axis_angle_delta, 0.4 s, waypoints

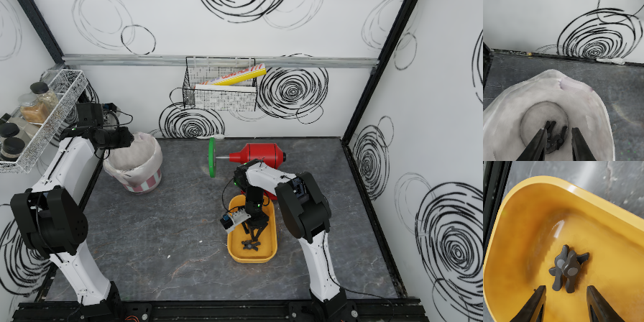R 238 -99 53, -50 6 -86, 78 46 -42, 42. L 519 339 239, 71 -11 -70, 1 -99 17, 26. Camera -133 -55 883, 64 -1 -76, -1 -100 1

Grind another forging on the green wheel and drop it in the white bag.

right position: -0.8 0.9 -1.4; rotation: 0.93 -0.15 -0.34 1.7; gripper: 4.3
left position: 0.0 0.0 0.0; gripper: 2.7
